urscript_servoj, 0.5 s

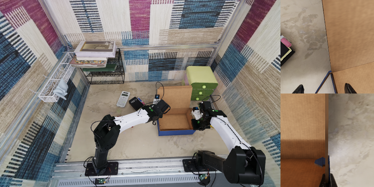R joints -5 68 46 -58 -2 -5, 213 -322 91, 16 1 -99, 1 -100 -1, 5. L joints -56 112 88 -32 -28 -34, 338 -59 130, 64 -15 -75, -23 -97 0, 53. Camera -109 46 883, 63 0 -78, -3 -100 -3
servoj([-0.0867, 1.1816, 0.8091, -1.0152, -0.0283, -0.0930]) # right
rq_move(242) # right
servoj([-0.9779, 1.9550, 1.5280, -0.5511, -0.4817, -0.6001]) # left
rq_move(110) # left

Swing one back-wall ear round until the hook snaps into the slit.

servoj([-0.0867, 1.1816, 0.8092, -1.0177, -0.0273, -0.0930]) # right
rq_move(255) # right
servoj([-0.9794, 1.9603, 1.5312, -0.5254, -0.4795, -0.5685]) # left
rq_move(109) # left
